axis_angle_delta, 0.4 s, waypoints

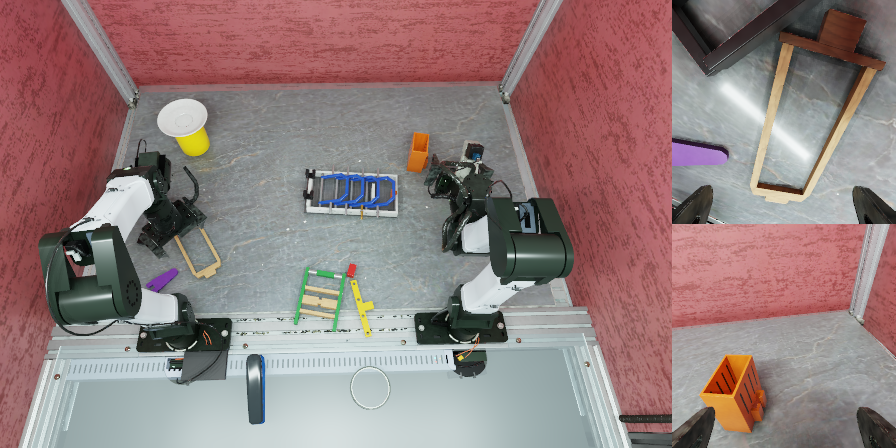R 377 -326 125, 98 -8 -17, -9 -99 -7, 99. L 211 326 64, 0 -1 -100, 72 -69 1, 93. Camera -195 -17 917, 46 -2 -89, -3 -100 0

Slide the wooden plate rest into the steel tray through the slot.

right position: 0.0 0.0 0.0
left position: 1.2 -0.4 0.0; rotation: 0.09 0.01 -1.00 11.9; gripper: 9.4
